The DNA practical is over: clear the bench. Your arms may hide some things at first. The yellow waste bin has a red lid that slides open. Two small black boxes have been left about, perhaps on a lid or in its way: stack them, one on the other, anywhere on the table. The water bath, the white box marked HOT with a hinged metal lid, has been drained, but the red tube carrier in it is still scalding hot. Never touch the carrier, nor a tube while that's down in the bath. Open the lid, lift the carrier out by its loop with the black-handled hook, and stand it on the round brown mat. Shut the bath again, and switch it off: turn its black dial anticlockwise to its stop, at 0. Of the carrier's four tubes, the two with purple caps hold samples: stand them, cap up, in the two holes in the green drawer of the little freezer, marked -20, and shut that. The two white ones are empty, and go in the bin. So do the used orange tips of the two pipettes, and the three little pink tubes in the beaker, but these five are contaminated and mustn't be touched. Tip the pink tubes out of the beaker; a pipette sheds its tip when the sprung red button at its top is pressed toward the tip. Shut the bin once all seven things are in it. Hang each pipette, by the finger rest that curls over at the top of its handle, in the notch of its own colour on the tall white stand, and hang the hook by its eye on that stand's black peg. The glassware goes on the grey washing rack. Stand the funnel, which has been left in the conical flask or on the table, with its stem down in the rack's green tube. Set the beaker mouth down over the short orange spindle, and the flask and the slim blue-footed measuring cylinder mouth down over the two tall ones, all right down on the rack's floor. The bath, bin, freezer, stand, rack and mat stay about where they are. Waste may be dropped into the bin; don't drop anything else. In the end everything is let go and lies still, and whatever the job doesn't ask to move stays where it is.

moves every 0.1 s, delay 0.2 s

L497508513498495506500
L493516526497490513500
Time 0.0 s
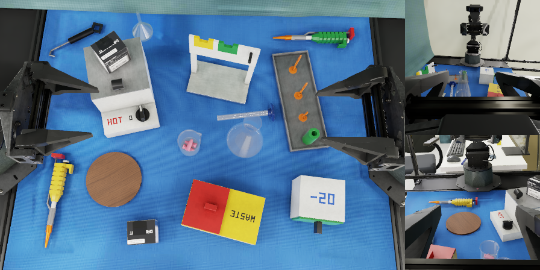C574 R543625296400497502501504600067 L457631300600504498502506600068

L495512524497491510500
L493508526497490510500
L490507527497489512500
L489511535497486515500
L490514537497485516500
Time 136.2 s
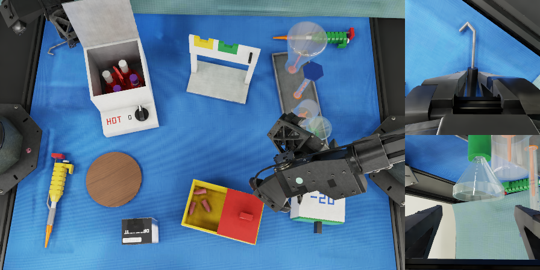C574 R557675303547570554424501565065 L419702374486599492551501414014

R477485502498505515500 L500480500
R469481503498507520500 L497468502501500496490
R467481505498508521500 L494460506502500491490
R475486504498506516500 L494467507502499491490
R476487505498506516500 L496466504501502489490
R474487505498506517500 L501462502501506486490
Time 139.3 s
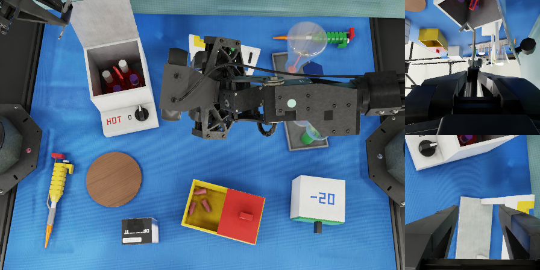C574 R491642317446572544515457589036 L440639346579555472467500406014

R472478512497503516500 L521497487499509486490
R472479512497503516500 L512498494498504493490
R467476514496503519500 L506499499498501497490
R473479512497502516500 L504499500
R472480514497502515500 L504499501
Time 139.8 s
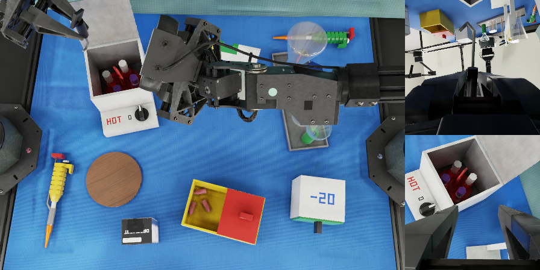C574 R478634322432558544531468590036 L448638339584539462456509411014

R470480514496502516500 L504500501
R471482514496502516500 L504499500
R475486514497502513500 L502499500
R478488512497501511500
R481490510497501509500
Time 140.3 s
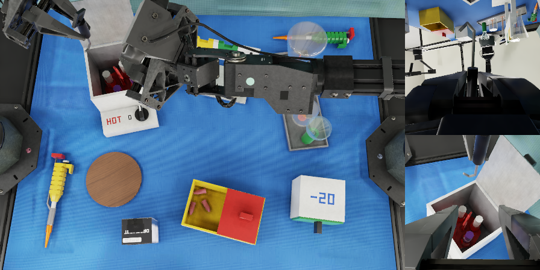C574 R467629327423546544540481590036 L449638339584538461455508411014

R484490509498500508500
R487491509499501507500
R488491509499501507500
R489490508499500506500
R489490508499500506500
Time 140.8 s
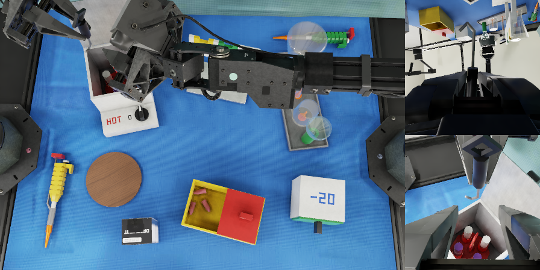C574 R461629330420540544543488590036 L449638339584538461455508411014

R490490508498501506500
R493490506499500505500
R495490505500500504500
R497490505500500503500
R497490504500500503500
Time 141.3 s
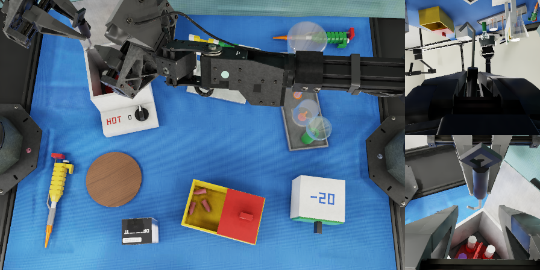C574 R458629331418537544544491590036 L449638339584538461455508411014

R497490504500500503500
R497491504
R498492504
R499496502
R500497501
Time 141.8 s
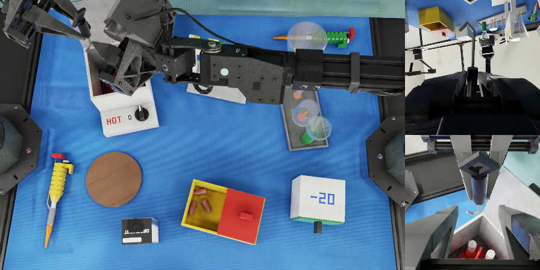C574 R457627332417536544544492590036 L449638339584538461455508411014

hold
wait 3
R494503502502501500500
R488506503504502501500
R486508505504502500500
R487507504
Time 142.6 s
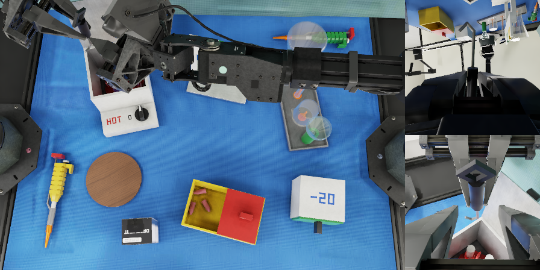C574 R456627333417534545545491589036 L449638339584538461455508411014

R490505503
R494503501
R495502502
R494502504
R494504505
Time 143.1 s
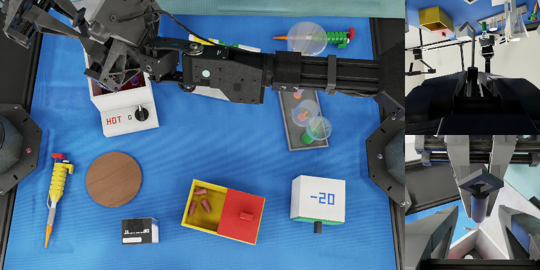C574 R451629334418532546545489588036 L449638339584538461455508411014

R494504506
R495503505
R498501503
hold
hold
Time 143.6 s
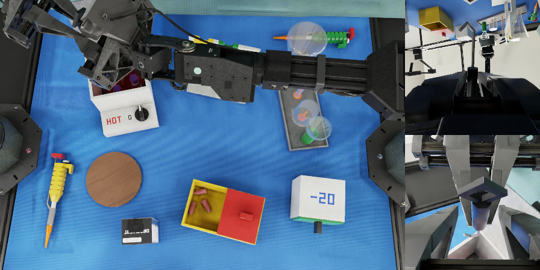C574 R449630336418533546545489588036 L449638339584538461455508411014

hold
R500500501500500500464
R500500501500500500464
R500500501500500500478
R500501499500500500486
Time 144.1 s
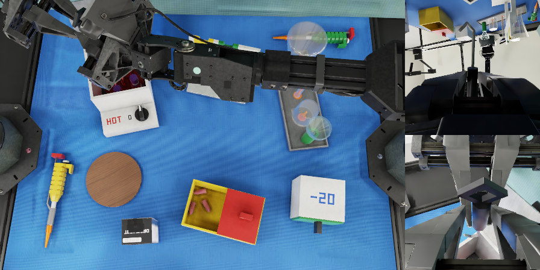C574 R449630336418533547546489588018 L449638339584538461455508411014

R500501499500500500486
R500500499500500500486
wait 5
L501500500500500500520
L501500500500500500520
L500500500500500500516
hold
hold
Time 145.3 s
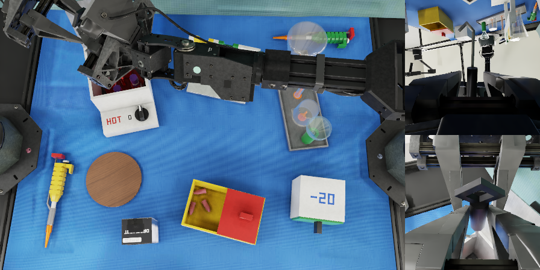C574 R449630337418533547546489588015 L449638340584538462456509411032

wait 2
L488495505
L475489510
L466485518505499502500
L464484521510498504500
R505512508495505498490 L475484520516498506500
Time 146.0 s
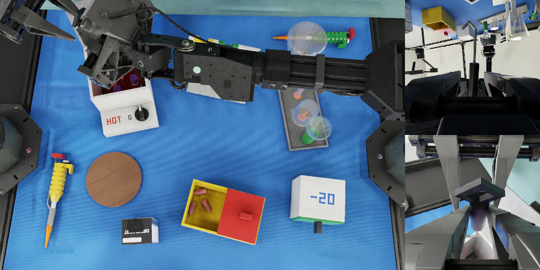C574 R449630337418533547546489588014 L445636341584538461455508411032

R510524516491510495490 L485484519520497508500
R509522514493508495490 L493489513515498506500
R511525518493509495490 L494490513516498506500
R514529521491511495490 L493490514518498507500
R512526518493509495490 L494491512515498506500
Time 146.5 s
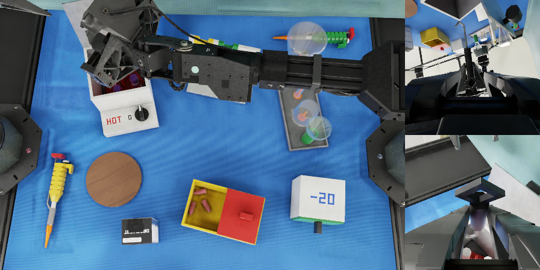C574 R451636339423540550553494585014 L437631349581551472456522413033

R513529519493510494490 L495490512516498506500
R514531517492510495490 L495489513518498507500
R511525514494508496490 L496490511516499506500
R507523510497505497490 L495489512517499506500
R504523506498503497490 L494488514519498507500
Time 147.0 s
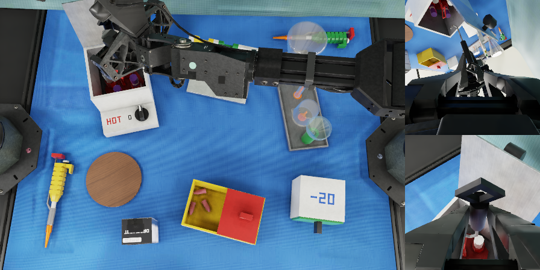C574 R456646345433550555564500577014 L434627354576563487456537418033

R503520504499502497490 L495490511515498506500
R503518504 L498494506509499503500
R502517503 L499497503504500501500
R502517503 L499497502503500501500
R501513502 L499497502503501501500
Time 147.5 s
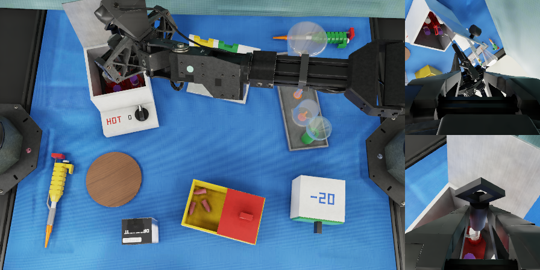C574 R457653347437553556567502574014 L433625357572569500455547424033

R501510502 L499497501
R501510502
R502512502
R502512502
R501513502
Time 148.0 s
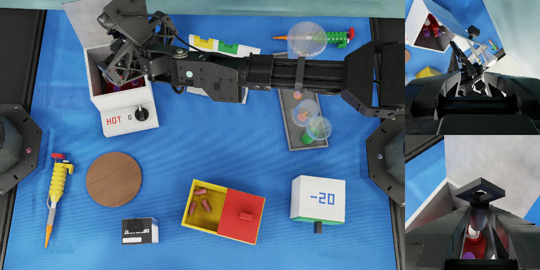C574 R457657347437553556567502574014 L433624358572570501454549426033

R501510502
R502507502
R502504502
R502504502
R501503502
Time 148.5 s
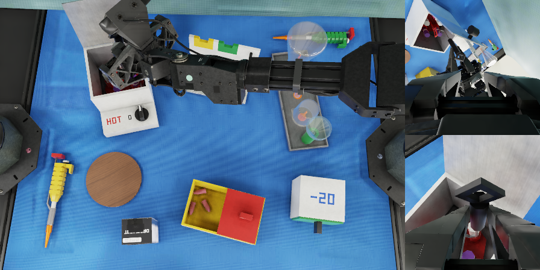C574 R457659347437553556567501574014 L433624358572570501454549426033

R501503502
R501503502
R501502502
R501501502
hold
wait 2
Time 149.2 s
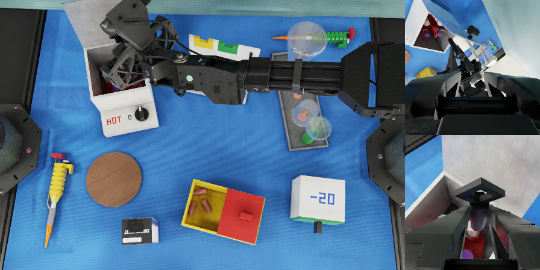C574 R457660347437554557567501574014 L433624358572570501454549426033

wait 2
R498500498500499500490
R496501496500498500490
R493499493
R492497491
R491493489
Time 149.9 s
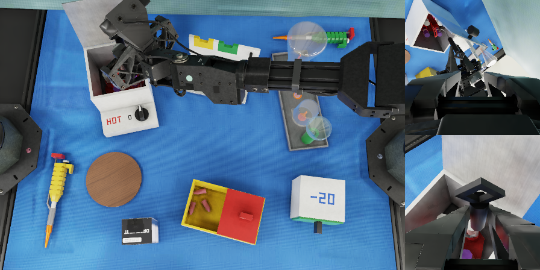C574 R457661347437554556567500575014 L433624358572570501454549426033

R491493488
R490492486
R490492486
R491492487
R494493490
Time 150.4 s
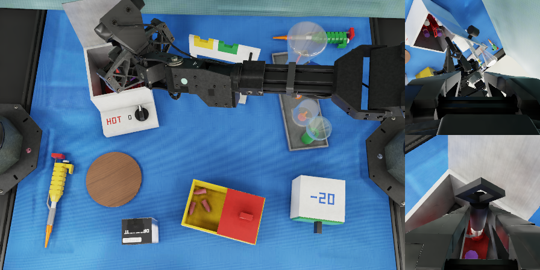C574 R455662346438554556567500574014 L433624358572570501454549426033

R495493492
R496493493
R496493493
R496493493
R496493493
R496494494
R497496496
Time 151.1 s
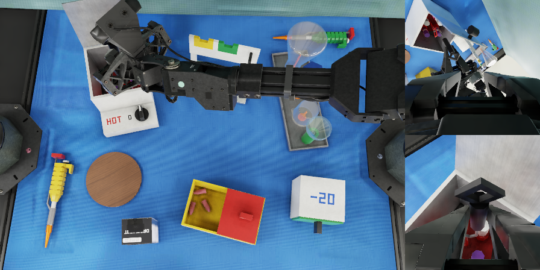C574 R454661344437554556567500575014 L433624358572570501454549426033

R499498499
hold
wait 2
R500494501
R500488501
R500483501
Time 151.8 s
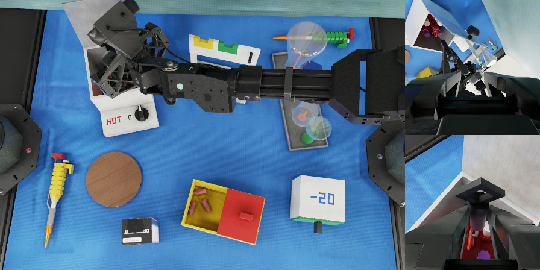C574 R453660343437554555566500575014 L433624358572570501454549426033

R501481501
R501480501
R500476501
R500468501
R501462501
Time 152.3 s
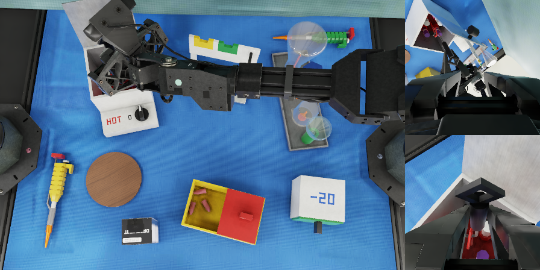C574 R453657343438555555566499575014 L433624358572570501454549426033

R501454501
R501447501500500503490
R502441501501500504490
R503441501500500504490
R503442501500500504490
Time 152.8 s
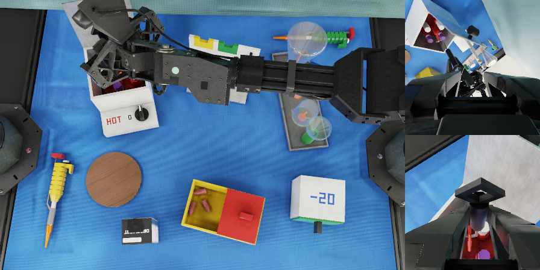C574 R452648343439557555566498575014 L433624358572570501454549426033

R503442501500500504490
R502457501500500504490
R502476501500501503490
R501489501
R501492501
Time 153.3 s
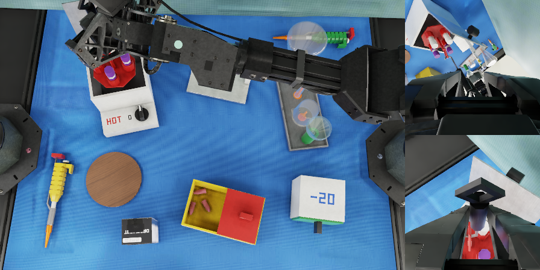C574 R452630342437555555565499576014 L433624358572570501454549426033

R501493502
R500495501
R500495501
R500495500
R501497501
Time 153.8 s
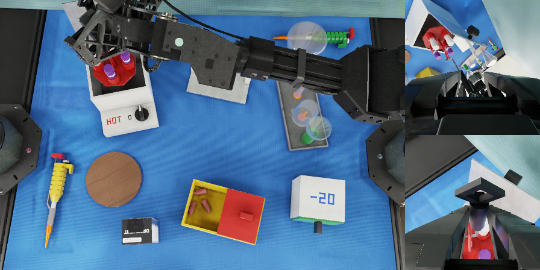C574 R452629342437555555566500575014 L433624358572570501454549426033

R501497501
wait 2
R502494486
R504488472499501501490
R504486470
R505487463499500501490
R506488460498501500490
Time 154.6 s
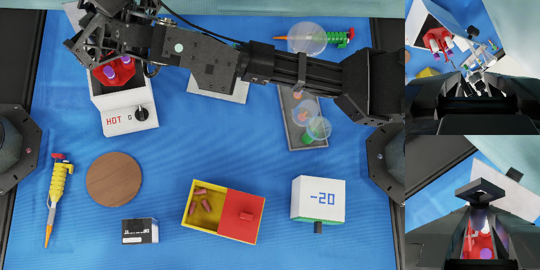C574 R453628339438555556567500574015 L433624358572570501454549426033

R507491469
R505494467499501500490
R503495464
R503494470499501501490
R500502467
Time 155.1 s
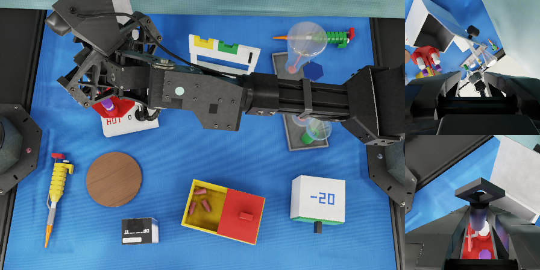C574 R453627324439556555568502574015 L433624358572570501454549426033

R498508467500501501490
R497512473
R495522472502501499490
R494530472502502498490
R495529477502501497490
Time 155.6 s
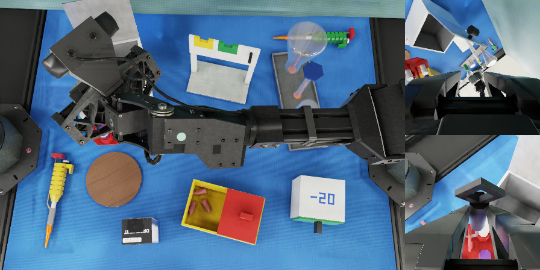C574 R453627311437555555569505573015 L433624358572570501454549426033

R496529473502500497490
R497528469
R497526474
R499528470502500498490
R500529470
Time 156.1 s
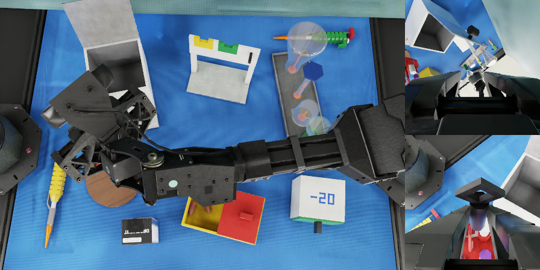C574 R451635300438554557569503572015 L433624358572570501454549426033

R500526475503500498490
R500532480503500497490
R500536486503501497490
R501531493502501497490
R501527496502500496490
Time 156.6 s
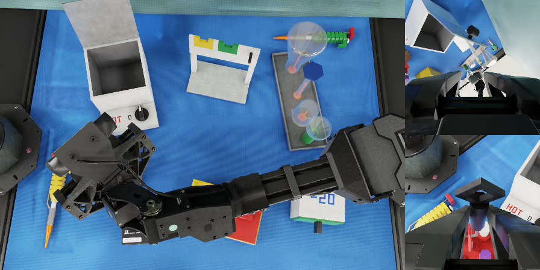C574 R450643289438553558569504572015 L433624358572570501454549426033

R501525499502500497490
R501526499502500497490
R501527499502500497490
R501521499502500497490
R501521499502500497490
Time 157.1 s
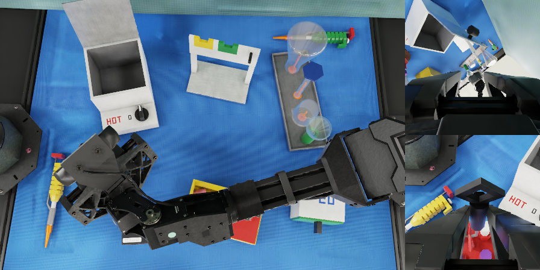C574 R450650288439553558570503571015 L433624358572570501454549426033

R501520499
R501522499
R502521499502500497490
R502521499502500497490
R502521499502500497490
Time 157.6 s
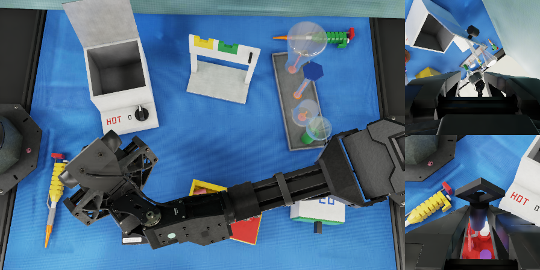C574 R450654288439553558570503571015 L433624358572570501454549426033

R502519499
R502516499
R502516499
R502515499501500497490
R502514499
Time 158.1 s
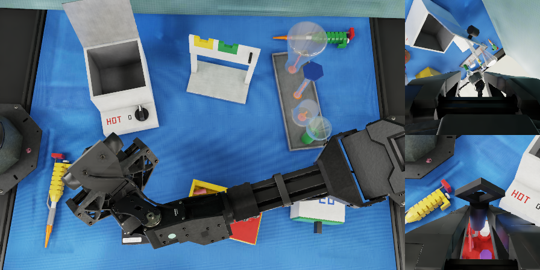C574 R450656288438553558570502571015 L433624358572570501454549426033

R503514499501501497490
R503514499502501497490
R502511499
R501506499
R501503500
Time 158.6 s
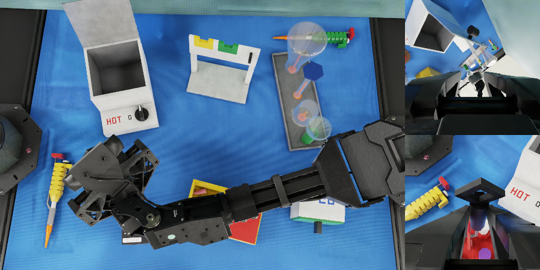C574 R450659288440553559570501571015 L433624358572570501454549426033

hold
hold
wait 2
R503501504
R506502507
R507497511
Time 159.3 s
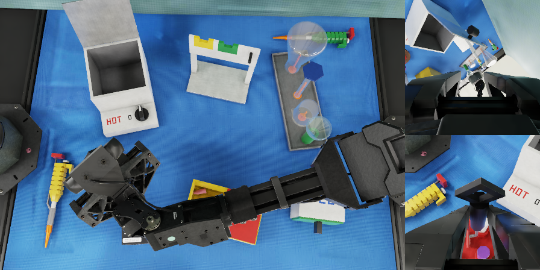C574 R450661288440554560570499571015 L433624358572570501454549426033

R508490511
R508486513498500503490
R508486516499500503490
R505472514499501503490
R502460510499501503490
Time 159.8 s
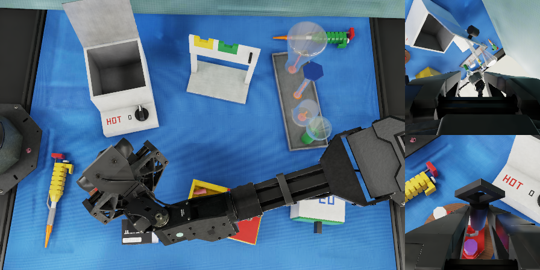C574 R454665289441555559569497572015 L433624358572570501454549426033

R502451507499503504490
R501445507498504506490
R513457514498510505490
R525471522498515504490
R527481523499515503490
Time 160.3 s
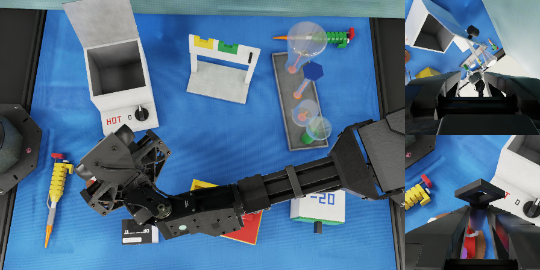C574 R456656292443554561572498569015 L433624358572570501454549426033

R530490524499514501490
R533494526499515501490
R536497529500516500490
R525494523500511500490
R526494524500511501490
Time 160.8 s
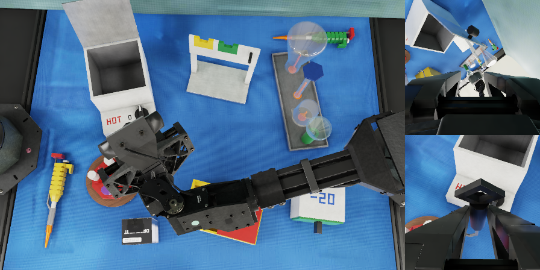C574 R468655299456555571585499553015 L433624358572570501454549426033

R530496524500513502490
R536497527500516501490
R525495521500511501490
R526496522499511501490
R531499523499513501490
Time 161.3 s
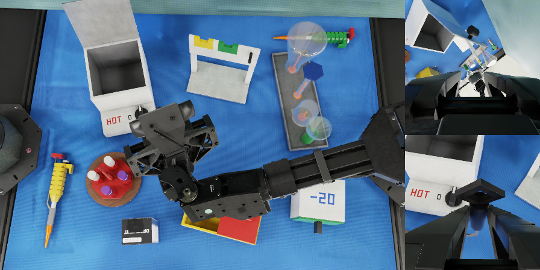C574 R480657307471555579593498536015 L433624358572570501454549426033

R537501526499516501490
R527499521500512500490
R527499520500511501490
R532501520500513501490
R538503523499515501490
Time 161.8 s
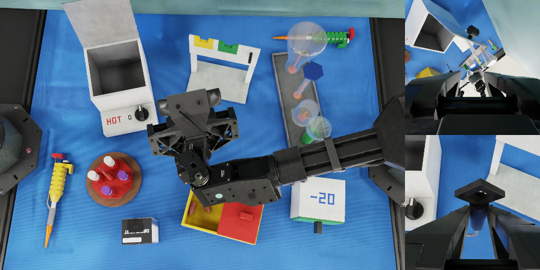C574 R492659315485554582598497520015 L433624358572570501454549426033

R528502519499511500490
R529502519500512500490
R534504519500513501490
R537504521500514501490
R529502518500512501490
